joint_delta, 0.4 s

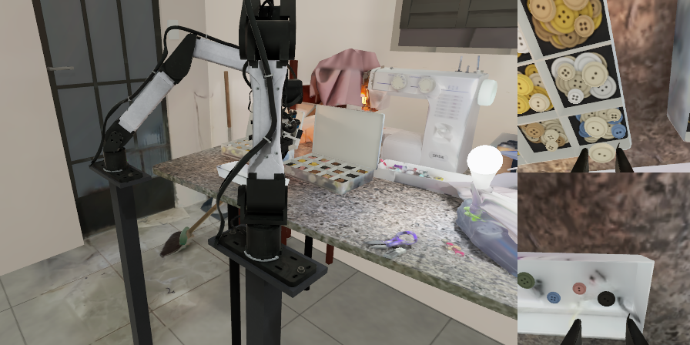R joints 42 99 67 -51 1 42, 246 -88 61, 9 8 -99, 1 -100 -8, 29. L joints -37 134 117 -73 -2 -27, 369 41 58, 3 2 -100, -16 -99 -3, 18. Camera -407 -710 391, 66 67 -35, 71 -70 0

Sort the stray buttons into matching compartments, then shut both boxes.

R510491492504498515499 L508495509510500516496
